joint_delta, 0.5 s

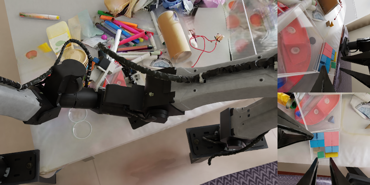R joints 76 80 43 -46 14 58, 98 -89 55, 28 7 -96, 30 -95 2, 29. L joints -56 100 26 37 28 -39, 142 -36 33, 1 -84 -54, -51 -47 72, 0. Camera -107 -52 700, 37 -5 -93, -14 -99 0

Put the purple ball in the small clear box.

R327521579451512488499 L501507498481495500500
